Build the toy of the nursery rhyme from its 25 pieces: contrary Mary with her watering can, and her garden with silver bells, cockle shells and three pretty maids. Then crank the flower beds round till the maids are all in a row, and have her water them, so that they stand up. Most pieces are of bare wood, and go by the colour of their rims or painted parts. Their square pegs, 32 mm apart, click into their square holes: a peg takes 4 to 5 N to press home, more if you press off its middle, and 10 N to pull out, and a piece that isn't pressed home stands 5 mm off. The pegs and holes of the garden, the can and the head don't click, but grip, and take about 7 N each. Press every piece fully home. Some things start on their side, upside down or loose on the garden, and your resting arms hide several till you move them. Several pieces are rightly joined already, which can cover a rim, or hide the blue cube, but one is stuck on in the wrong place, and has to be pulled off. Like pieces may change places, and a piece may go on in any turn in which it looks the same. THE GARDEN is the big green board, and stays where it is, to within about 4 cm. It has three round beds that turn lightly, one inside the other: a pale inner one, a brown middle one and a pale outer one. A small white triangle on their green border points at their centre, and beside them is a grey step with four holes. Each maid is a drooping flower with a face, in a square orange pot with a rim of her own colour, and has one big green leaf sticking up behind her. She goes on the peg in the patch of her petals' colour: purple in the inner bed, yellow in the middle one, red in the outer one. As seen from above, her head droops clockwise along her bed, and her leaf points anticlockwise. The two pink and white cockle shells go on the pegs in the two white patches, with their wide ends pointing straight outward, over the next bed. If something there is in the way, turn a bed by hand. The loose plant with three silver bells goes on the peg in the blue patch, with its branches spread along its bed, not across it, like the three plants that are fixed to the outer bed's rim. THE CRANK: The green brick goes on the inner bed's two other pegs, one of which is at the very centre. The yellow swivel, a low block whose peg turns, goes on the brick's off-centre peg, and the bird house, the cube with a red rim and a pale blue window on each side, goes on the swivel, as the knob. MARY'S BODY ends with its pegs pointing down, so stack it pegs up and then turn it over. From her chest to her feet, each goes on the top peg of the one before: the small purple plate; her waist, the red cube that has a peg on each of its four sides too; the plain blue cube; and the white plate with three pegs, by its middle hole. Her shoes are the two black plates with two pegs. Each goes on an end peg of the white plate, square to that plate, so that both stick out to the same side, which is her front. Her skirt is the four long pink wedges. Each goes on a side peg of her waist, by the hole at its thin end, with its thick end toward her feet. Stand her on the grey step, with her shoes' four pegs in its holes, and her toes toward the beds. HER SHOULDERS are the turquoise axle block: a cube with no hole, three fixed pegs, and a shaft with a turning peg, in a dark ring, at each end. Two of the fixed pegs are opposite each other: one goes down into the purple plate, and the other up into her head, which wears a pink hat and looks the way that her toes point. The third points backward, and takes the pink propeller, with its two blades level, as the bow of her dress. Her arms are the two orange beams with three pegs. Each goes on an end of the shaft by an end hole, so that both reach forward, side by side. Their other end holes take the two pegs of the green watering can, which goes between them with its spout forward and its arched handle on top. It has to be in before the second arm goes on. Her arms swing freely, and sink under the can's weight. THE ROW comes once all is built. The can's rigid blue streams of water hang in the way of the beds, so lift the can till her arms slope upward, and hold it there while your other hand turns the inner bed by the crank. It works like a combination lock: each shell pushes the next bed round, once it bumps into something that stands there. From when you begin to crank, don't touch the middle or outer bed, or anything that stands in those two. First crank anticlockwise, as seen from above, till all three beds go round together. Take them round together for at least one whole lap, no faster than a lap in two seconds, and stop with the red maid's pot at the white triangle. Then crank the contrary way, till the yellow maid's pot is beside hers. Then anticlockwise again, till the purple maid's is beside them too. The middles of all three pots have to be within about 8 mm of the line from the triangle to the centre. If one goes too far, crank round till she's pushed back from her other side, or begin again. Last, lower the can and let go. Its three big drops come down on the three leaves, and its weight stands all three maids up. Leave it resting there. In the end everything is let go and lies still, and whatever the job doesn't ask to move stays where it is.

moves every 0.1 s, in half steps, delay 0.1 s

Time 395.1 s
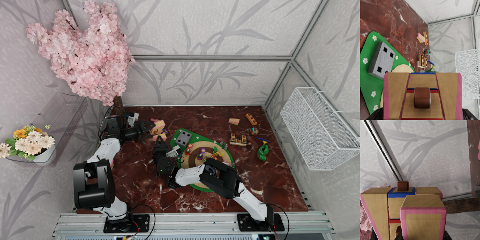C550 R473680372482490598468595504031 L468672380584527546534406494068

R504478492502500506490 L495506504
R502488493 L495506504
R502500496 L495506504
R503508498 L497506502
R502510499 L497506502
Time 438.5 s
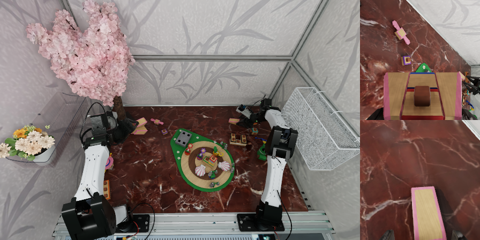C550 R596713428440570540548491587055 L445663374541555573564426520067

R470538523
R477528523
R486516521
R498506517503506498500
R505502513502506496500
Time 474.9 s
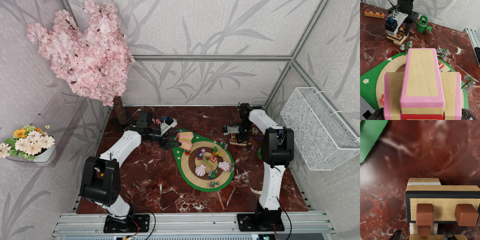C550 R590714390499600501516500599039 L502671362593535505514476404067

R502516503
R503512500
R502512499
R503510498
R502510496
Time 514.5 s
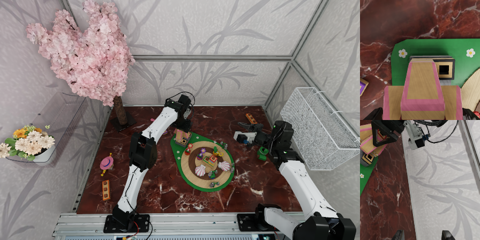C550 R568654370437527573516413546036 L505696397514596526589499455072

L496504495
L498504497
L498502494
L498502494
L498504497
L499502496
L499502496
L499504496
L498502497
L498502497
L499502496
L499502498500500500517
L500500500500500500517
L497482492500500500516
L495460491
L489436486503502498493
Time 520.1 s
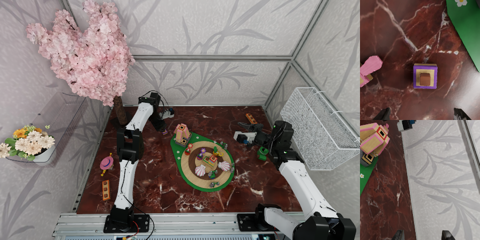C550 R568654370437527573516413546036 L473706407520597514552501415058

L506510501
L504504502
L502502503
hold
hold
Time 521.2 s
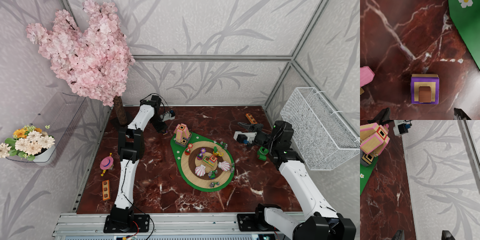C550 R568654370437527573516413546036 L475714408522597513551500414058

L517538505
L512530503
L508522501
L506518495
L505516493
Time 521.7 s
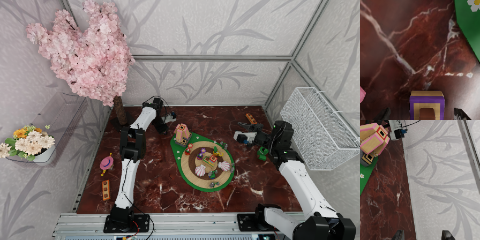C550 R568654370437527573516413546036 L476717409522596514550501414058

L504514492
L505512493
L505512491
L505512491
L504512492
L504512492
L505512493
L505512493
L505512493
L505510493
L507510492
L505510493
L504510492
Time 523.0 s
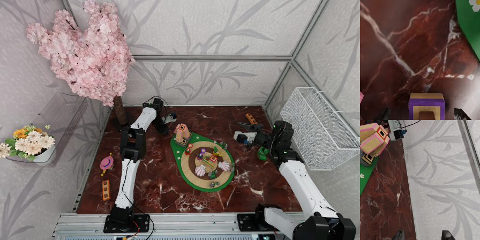C550 R568654370437527573516413546036 L476718409522596514551501414058

L502510493
L502510493
L502506493
L502508493
L502508493
L502508493
L503506495
L503506495
L502504496
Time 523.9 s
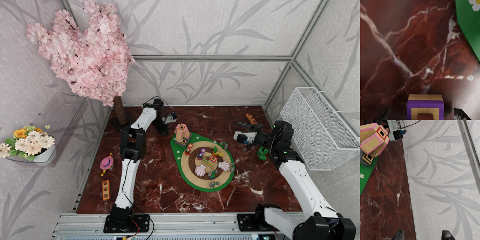C550 R568654370437527573516413546036 L477719409522597514551501414058

L502504496
L501504494
L501504494498500501460
L501504494498500501460
L500504497498500501460
L500504497498500501470
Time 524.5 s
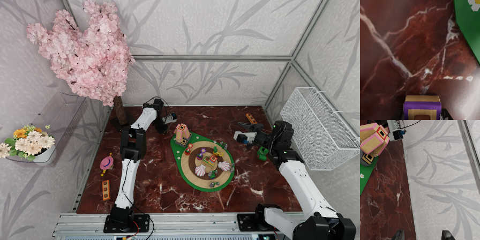C550 R568654370437527573516413546036 L477719409522597514551501414030

L500504497498500501470
L500504497498500501470
L500502497
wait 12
R501502502491502507500 L502474499502498499490
R505504503481504515500 L501448502
R508508507465508527500 L520404512512494493490
R509510508451512538500 L534366527524488489490
R511512507439514548510 L568354541536478474490
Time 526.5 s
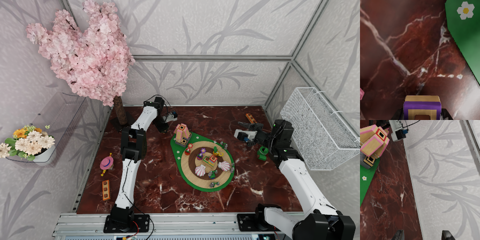C550 R569655372437530572527422557038 L481711410523596516553501415030

R511516504432516553510 L596336552544470463490
R508518501428516557511 L626320564553466448490
R508518497424518559506 L642318571556464436490
R508518497424520559509 L652328564553466425490
R506516495426520561506 L653336558550468418490
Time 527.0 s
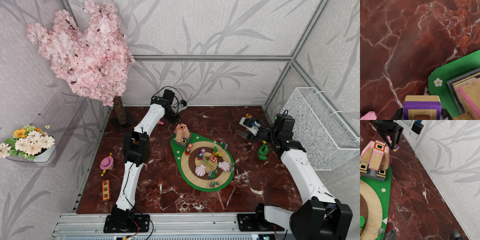C550 R573657375435538566555462575055 L506692416541581541568502427030

R506516495426522561500 L651338544545472411490
R506514495423522560500 L652328535543478405490
R505510496423522560500 L648316516541486399490
R506508495424522559500 L642306500540490395490
R505510493424524559500 L630308474534498394490
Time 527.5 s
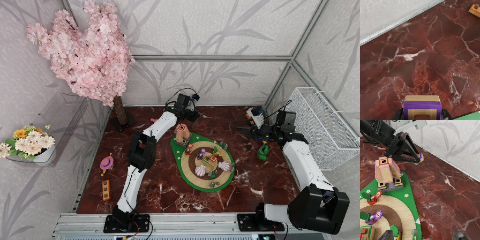C550 R576658377432543560570515570056 L536683415566552554572476435030

R504510492424524559500 L622306458532504391490
R502508493424524559500 L606318434527512392490
R503506495423526558500 L593326417524518392490
R502504496423526558500 L570360402521522400490
R502504496423526558500 L554382394519526404490
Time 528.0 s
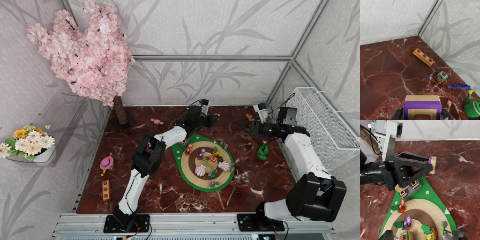C550 R578660378429545554569557544056 L557677402585518550551445434030

R500504497423526558500 L529418411519522421490
R502504499423526558500 L511450433519518437490
R500504500422526556500 L496474465518510455490
R498502501422526556500 L486486486517506469490
R495504504421526555500 L482462496517500476490
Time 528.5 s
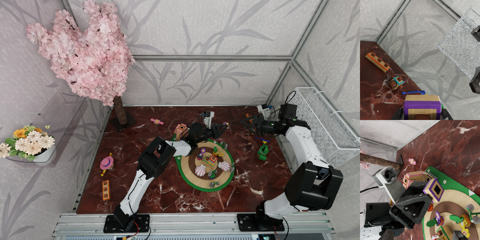C550 R579661380424544547551586501056 L564680389591493542527433431030

R492506506422526553500 L480434503521498478490
R486510511424524549500 L480430503521496481490
R481514515426522548500 L481438505519496485490
R468518520434516542500 L481444505517496486490
R456522525442512536500 L481446505516496488490
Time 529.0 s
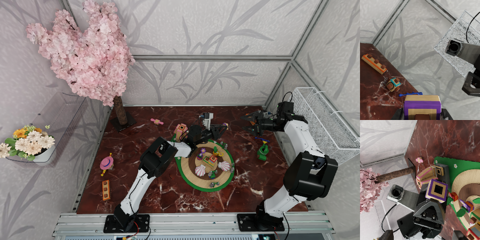C550 R579664384420543542524587456056 L564678389590488541524434429030

R448520521459504525500 L481446505516496488490
R454514519474502518500 L481446505516496488490
R472504509486502511500 L481446505516496488490
R487498503493502508500 L481446505516496488490
R495500497495500504500 L481446505516496488490
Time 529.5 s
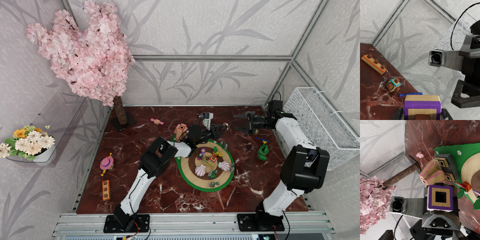C550 R572667388417542537514579441056 L564678389590488541524434429030

R495502494 L481446505516496488490
R495502494 L484450502514498489490
R495504494 L486458501514498492490
R495504494 L487466503511498494490
R495504494 L488470504508498497490
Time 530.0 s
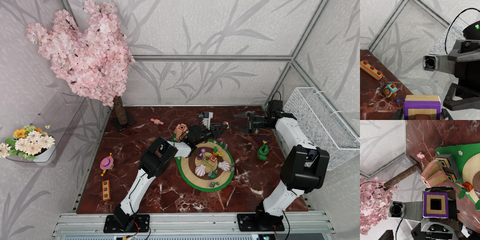C550 R572667388417542537514579441056 L563675389590483541521436426030

R495502494 L490474503508498497490
R495504494 L490476503506498498490
R495504494 L490474503506498498490
R495504494 L490476503506498498490
R495504494 L490476503506498498490
R495504494 L490476503506498498490
R495502494 L490476503506498498490
R495502494 L490476503506498498490
R496502495 L490476503506498498490
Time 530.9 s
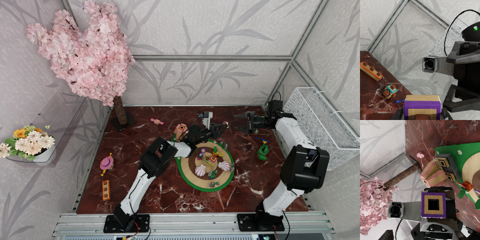C550 R572667387417543536514579440056 L563675389590483541522436426031

R496502498 L492476503506498498490
R496502498 L497480500
R496502498 L499490498
R496502498
R496500498
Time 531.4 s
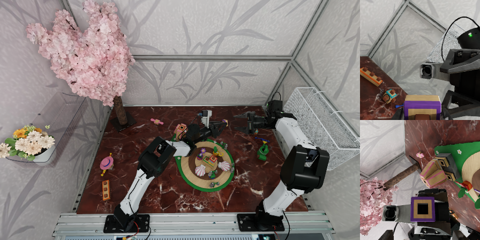C550 R571667387417543536514579440056 L562672389589481541521438425031

R496502498
hold
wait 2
R485508504
R470516511500498503500
R460522516
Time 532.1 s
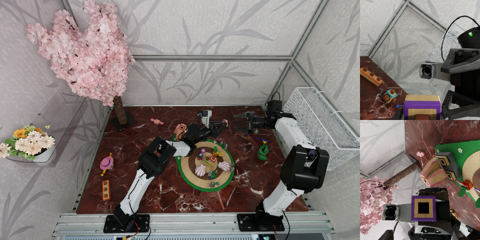C550 R569668387416542535515579440056 L562672389589481541522438425031

R457524523
R465522527
R474520528503506500500
R485518527502508499500
R491516525500508497500
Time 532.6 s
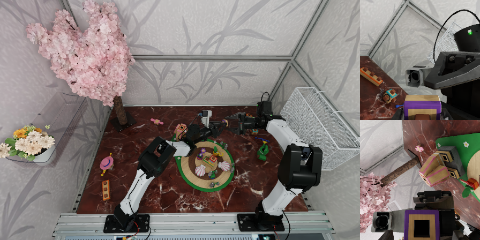C550 R560671389414540532514579440056 L562672389589481541522438425031

R497512522502508496500
R504510518502506496500
R505510513502506496500
R507510512500506497500
R507510512500506497500
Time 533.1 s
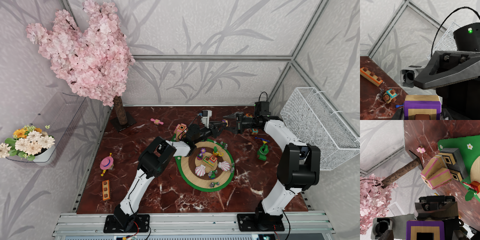C550 R559671390414539533513579440056 L562672389589481541522438425031

R507510509499506496500
R507512509499506496500
R506512508499506496500
R510516510499506496500
R513520513499506496500
R514518514500504497500
R514516514502504496460
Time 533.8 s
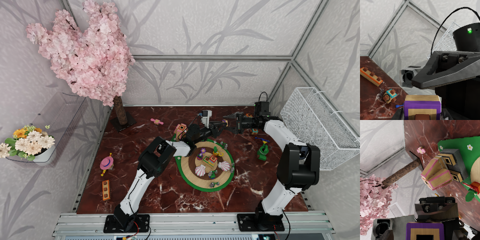C550 R559673391414540533513578439048 L562672389589481541522438425031

R511510511502504496460
R510504510505504496461
R509504508503504495470
R512504509503504495470
R512504509503504495470
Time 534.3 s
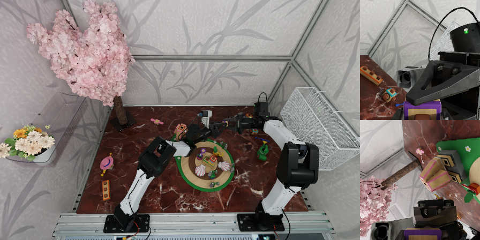C550 R559673391414540533513578439030 L562672389590482541521438425031

R512504509502504496490
R509504508502504496490
R509504508503504495490
R509504508502504496490
R512504509502504496490
R512504509502504496490
R512504509502504496490
R509504508502504496490
R509504508502504496490 L500500500500500500525
R509506508502504496490 L500500500500500500525
R509504508502504496490 L483504491500500500523
R509504508502504496490 L464510483
R498502514510500490490 L433514473
R489500519519494482490 L413512474500498503500
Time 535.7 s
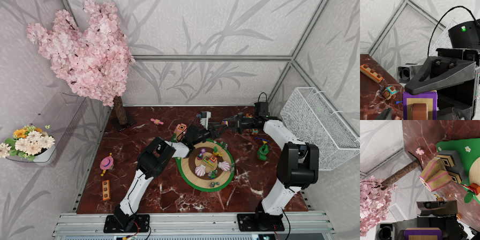C550 R559673391414540533513578440030 L558674386589483541522437425054

R472494529535486473490 L388498486498492504500
R456486535547476466490 L375484496497488505500
R442480536558470460490 L376466524495482507500
R439482535561466455490 L382460547492478509500
R439486533563466453490 L395464567486474514500
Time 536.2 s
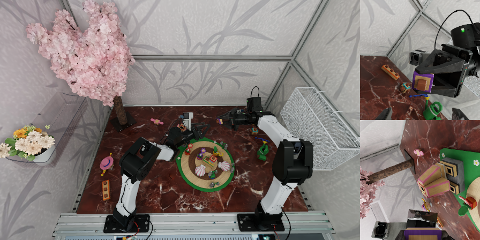C550 R549671396417546530535587465030 L532666389583483552532438429054

R439488530564464452490 L404482575476472519500
R440492524564464452490 L409490579470470523500
R439494523564462452490 L410484583469468522500
R439494520565462454490 L401476578469464522500
R438494518565460454490 L395474570469464522500
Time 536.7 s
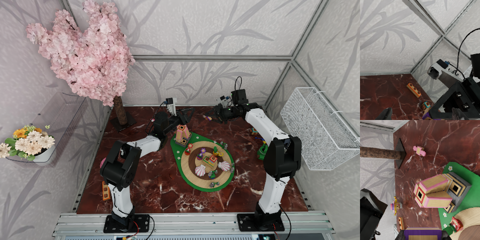C550 R533668399422556528561577515030 L510651404570494571552436443054

R438496515564460455490 L386478559464462523500
R437496514564458455490 L381482550463462521500
R436500509564458455490 L376498536460460524500
R437502507564456455490 L372512524460460524500
R435508505564456455490 L393550513462466522500
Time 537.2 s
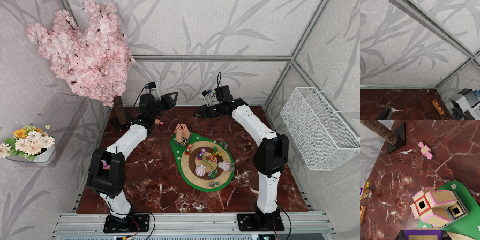C550 R518668399427563527566551555030 L489639412552508585568436464054

R435512505562456456490 L414580507465474520500
R440528504558458457490 L450594504471484515500
R441540506555458460490 L472594504476492511500
R453560509546466464490 L491574502479496506500
R461570512538472468490 L499550506485500504500
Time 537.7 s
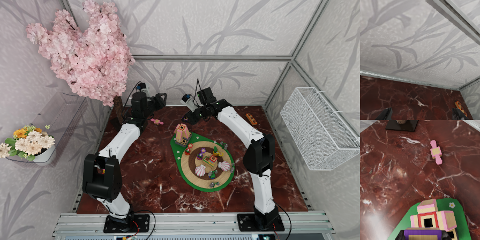C550 R504674396434570527551515585030 L478647412541521589576438479054

R478560517528482478490 L501538507488500501500
R490552520520490487490 L501536507488500501500
R502526519513498495490 L501536507488500501500
R505500519512502499490 L501536507488500501500
R503488520510504503490 L501536507488500501500
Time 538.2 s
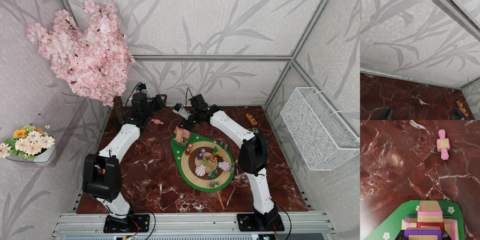C550 R501683395438574527543504590030 L478647412541521589576438480054

R502486519508504501490 L501536507488500501500
R504486518508504501490 L501534507490500503500
R502488516508504501490 L501530507491500502500
R504488518507504502490 L499522506
R502488516507504502490 L501510504
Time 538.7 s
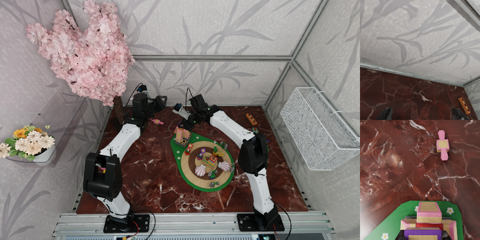C550 R501683396438574527543503590030 L478651412541525588576438482054

R502488516507504502490 L501506504
R501488514507504502490 L501506504
R502488516507504502490 L501506504
R502488516507504502490 L501506504
R502488516507504502490 L501506504
R501488514507504502490 L501506504
R501488514507504502490 L500502503
R500488513506504501490
